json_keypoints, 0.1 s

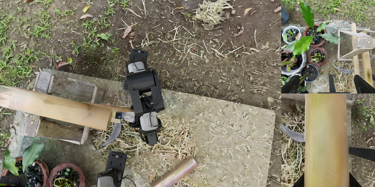R -17 -41 431, 49 -11 -86, 6 -98 16, 54. L 277 288 805, 47 -1 -88, -1 -100 0, 94. Camera -75 3 1472, 3 -15 -99, -98 -20 0
{"right": {"points": [-76.7, -27.1, 534.3, -19.6, -4.3, 424.8, -15.2, -77.5, 437.0]}, "left": {"points": [220.9, 289.1, 910.7, 276.7, 230.9, 805.0, 277.8, 345.4, 804.6]}}

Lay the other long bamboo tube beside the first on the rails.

{"right": {"points": [-52.0, -27.5, 520.6, 14.0, -9.9, 420.5, 18.0, -43.5, 422.9]}, "left": {"points": [220.8, 289.0, 910.8, 276.7, 230.8, 805.1, 277.7, 345.4, 804.7]}}
